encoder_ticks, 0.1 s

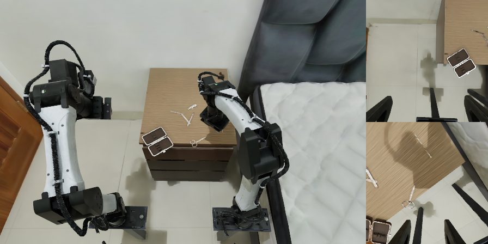R joints 20 101 86 -71 7 59, 328 -137 616, 10 -9 -99, -64 -77 1, 43. L joints 14 76 98 -84 5 11, 270 280 793, 47 2 -88, 3 -100 0, 94. Camera -157 -20 1374, 56 1 -83, 2 -100 0
2271,3202,3031,1237,2128,2718,43,2205,2912,3162,1090,2110,2171,94

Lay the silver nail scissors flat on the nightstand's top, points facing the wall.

2291,3270,3037,1267,2091,2851,38,2205,2912,3162,1090,2110,2171,94
